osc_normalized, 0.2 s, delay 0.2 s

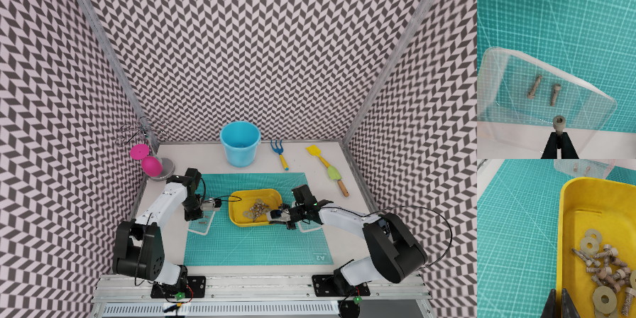R 225 -65 62, -2 79 -62, 98 14 15, 7. L 244 247 84, -5 -9 -99, -98 -18 7, 5. Camera -87 66 882, 63 1 -78, -1 -100 -2

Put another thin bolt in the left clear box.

[0.000, 0.000, 0.000, 0.000, 0.000, 0.000, 0.94, 0.000, 0.001, -0.053, -0.006, -0.013, 0.003, 1.00]
